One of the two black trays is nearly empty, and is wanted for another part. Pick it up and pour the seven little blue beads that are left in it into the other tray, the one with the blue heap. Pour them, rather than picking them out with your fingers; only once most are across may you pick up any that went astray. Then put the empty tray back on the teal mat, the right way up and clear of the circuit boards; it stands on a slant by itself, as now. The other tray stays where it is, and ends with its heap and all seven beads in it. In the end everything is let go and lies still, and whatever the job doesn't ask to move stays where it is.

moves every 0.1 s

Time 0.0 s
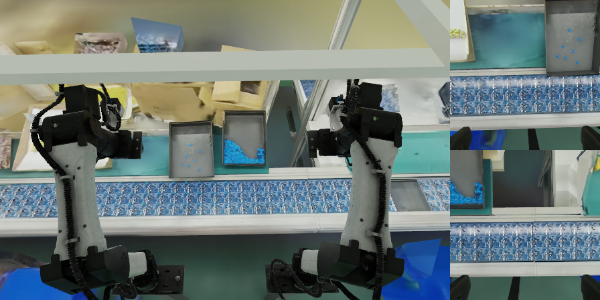C556 R568652353499590544600500501094 L432649353504589546600496499094

L502505512504499499494
L505511524508498499494
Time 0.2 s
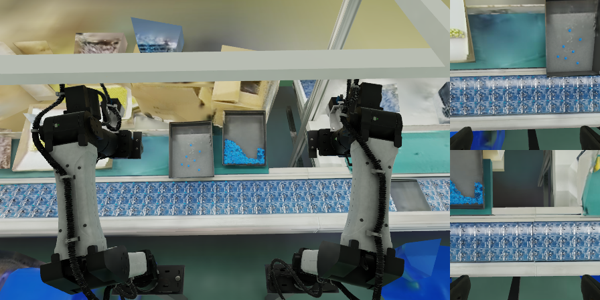C556 R568652353499590544600500501094 L432651354504589546600496500091

L508522534510497498490
L511525539512497498493
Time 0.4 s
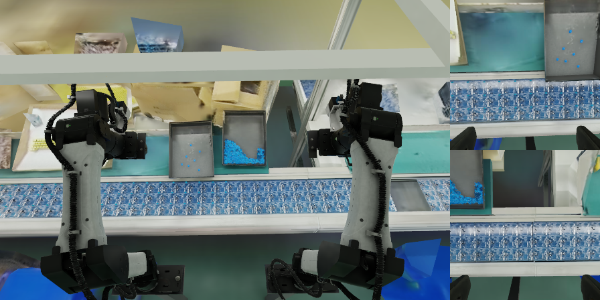C556 R568652353499590544600500501094 L434658358506589546600494500085

L513531541514496497490
L515536543514495497493
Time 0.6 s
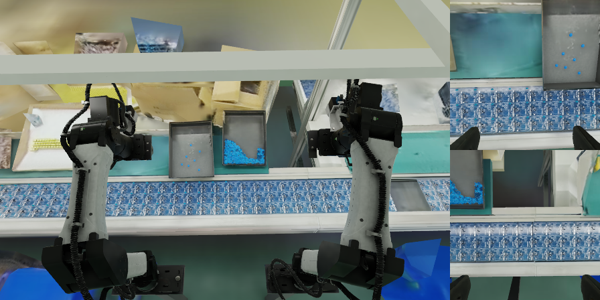C556 R568652353499590544600500501094 L436667362507588547600492500079

L517543543514495497490
L517545545514495496493
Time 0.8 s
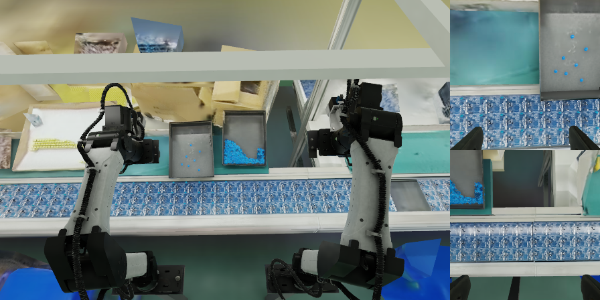C556 R568652353499590544600500501094 L440676366508587548600491501073

L516542544515496495490
L516539544515496495493
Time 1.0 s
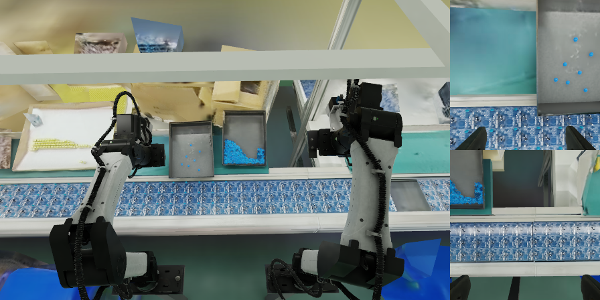C556 R568652353499590544600500501094 L442686370509586550599488502066

L515533541515496495490
L514529538515497495493
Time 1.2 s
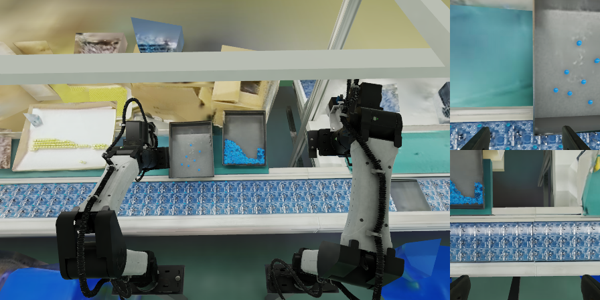C556 R568652353499590544600500501094 L444692373510585552599487502062

L510523532513497496490
L508520527511498496493
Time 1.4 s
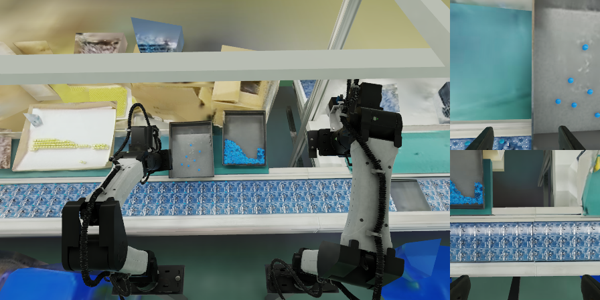C556 R568652353499590544600500501094 L446700376511582556599485503054

L506508521509498497500
L504499516508499498500
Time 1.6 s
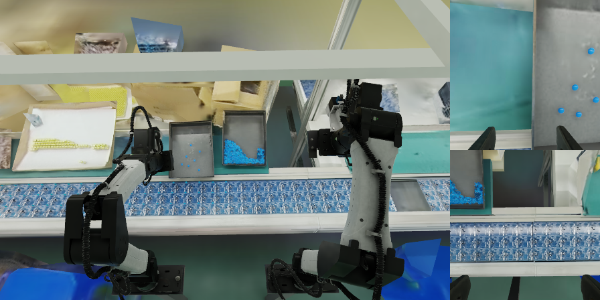C556 R568652353499590544600500501094 L446703378511581558599484504053

L504493513506499499500
L503494510505500499500
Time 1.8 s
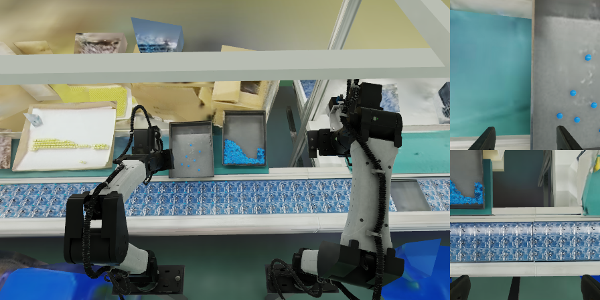C556 R568652353499590544600500501094 L446702379511580559599483503053

L503496507503500499500
L502496506503499499500
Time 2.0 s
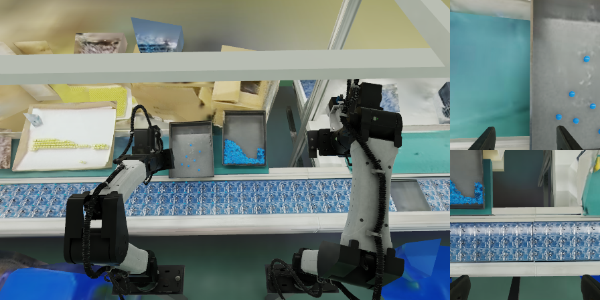C556 R568652353499590544600500501094 L447702380511579560599483503053

L502497506
L502497506
